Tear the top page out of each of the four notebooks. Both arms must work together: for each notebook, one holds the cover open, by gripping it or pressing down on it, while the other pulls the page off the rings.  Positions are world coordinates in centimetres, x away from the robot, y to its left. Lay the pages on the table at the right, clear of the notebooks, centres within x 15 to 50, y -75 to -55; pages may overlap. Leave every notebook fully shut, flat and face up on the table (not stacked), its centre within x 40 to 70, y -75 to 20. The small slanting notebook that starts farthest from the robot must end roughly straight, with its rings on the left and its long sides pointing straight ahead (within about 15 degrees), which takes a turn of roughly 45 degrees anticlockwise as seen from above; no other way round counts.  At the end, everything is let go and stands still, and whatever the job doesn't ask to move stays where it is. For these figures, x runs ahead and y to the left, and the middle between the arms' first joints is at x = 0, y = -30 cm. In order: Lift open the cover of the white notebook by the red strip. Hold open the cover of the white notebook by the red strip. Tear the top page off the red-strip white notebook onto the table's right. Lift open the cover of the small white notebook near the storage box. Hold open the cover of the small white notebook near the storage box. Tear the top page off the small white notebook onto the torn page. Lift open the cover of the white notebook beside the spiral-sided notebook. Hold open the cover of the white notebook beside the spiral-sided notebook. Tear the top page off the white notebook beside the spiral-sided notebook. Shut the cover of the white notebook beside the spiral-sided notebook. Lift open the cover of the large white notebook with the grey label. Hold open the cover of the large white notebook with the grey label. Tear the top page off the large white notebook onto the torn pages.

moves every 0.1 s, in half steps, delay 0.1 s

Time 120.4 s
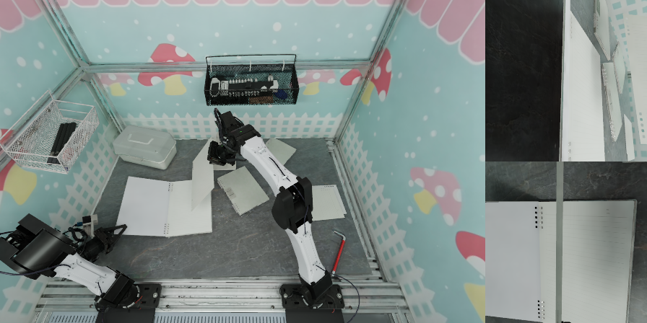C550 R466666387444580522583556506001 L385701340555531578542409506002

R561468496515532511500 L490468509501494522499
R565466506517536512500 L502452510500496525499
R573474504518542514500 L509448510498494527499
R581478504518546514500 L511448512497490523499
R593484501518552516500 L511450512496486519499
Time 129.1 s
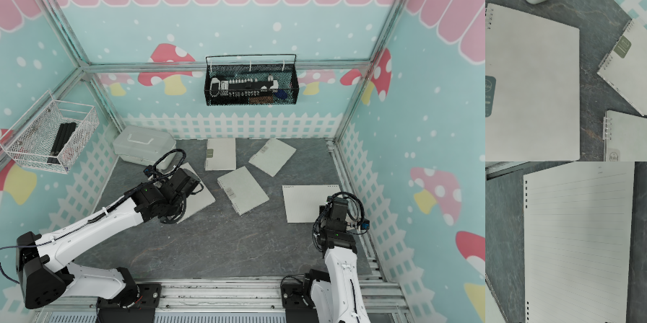C550 R576689346534569564500568427045 L440663361483565574573457554075

R501488504 L506500501
R500488502 L506500501
R500488502 L506500501
R500492502 L506500501
R500494502 L506500501
R500494502 L505500503
R500494502 L505500503
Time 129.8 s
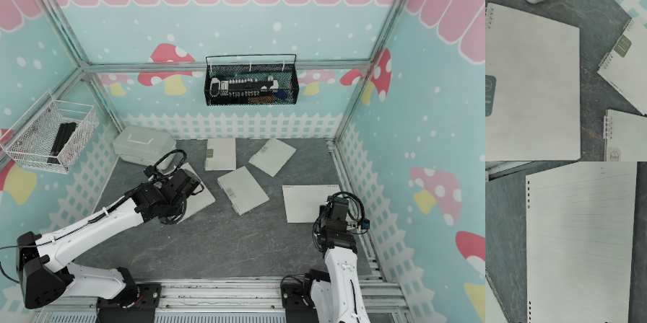C550 R576688346534568565500569427045 L440663360483565574573457554075

R500494502 L505500503
R500494502 L505500503
R500494502 L505500503
L505500503
L505500503
L505500503
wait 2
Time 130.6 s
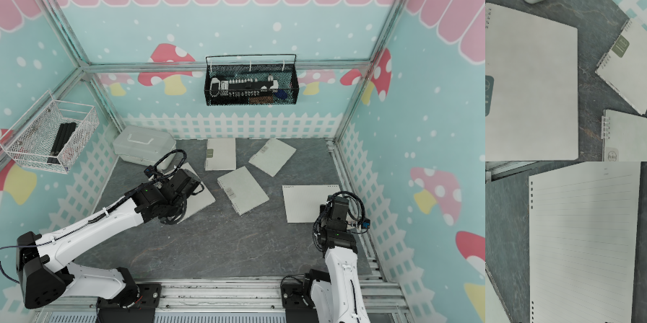C550 R577687346534568565500569428045 L440663361483564575573457553075

hold
hold
hold
hold
hold
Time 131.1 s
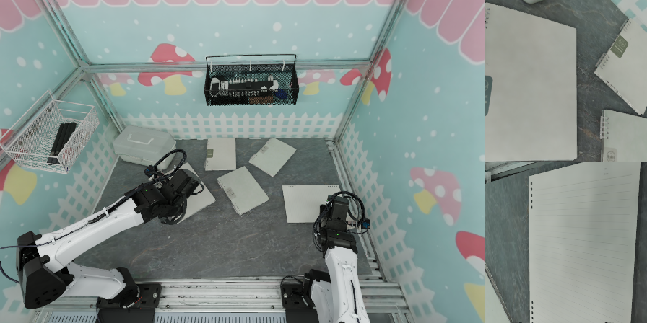C550 R577687346534568565500569428045 L440663361484564575573456553075

hold
hold
hold
hold
hold
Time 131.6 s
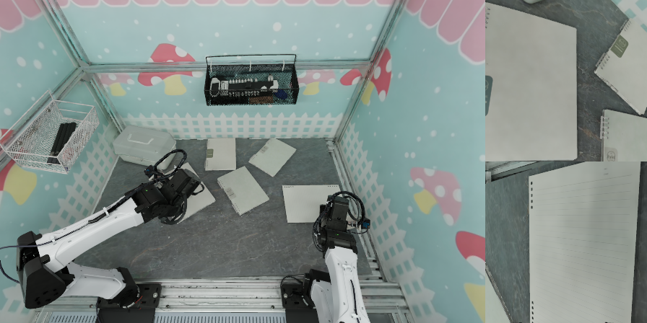C550 R577687346534568565500569428045 L440663361484564575573456553075

hold
hold
hold
hold
hold
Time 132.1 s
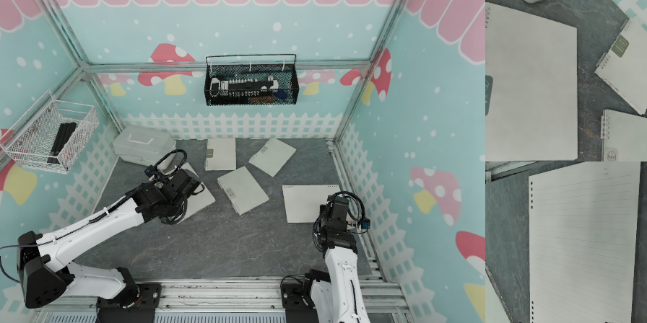C550 R577687346534568565500569428045 L441663361483564575573457553075

done
